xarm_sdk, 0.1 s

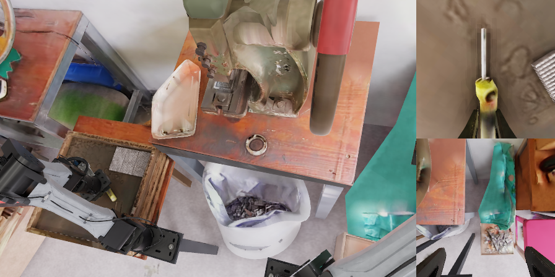R 276 -391 320, 46 -2 -89, -2 -100 1, 92. L 119 489 -121, 10 14 -99, 81 -58 0, 20. Camera 43 -188 870, 29 32 -90, 25 -93 -25
right.set_servo_cartesian([275.9, -391.0, 319.8, 179.2, -27.6, -0.6])
right.set_gripper_position(850)
left.set_servo_cartesian([118.5, 488.6, -120.8, -179.9, -9.6, 54.5])
left.set_gripper_position(184)

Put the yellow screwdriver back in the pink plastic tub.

right.set_servo_cartesian([276.1, -390.9, 320.0, 179.2, -27.7, -0.6])
left.set_servo_cartesian([119.8, 483.0, -124.6, -180.4, -9.2, 54.6])
left.set_gripper_position(0)
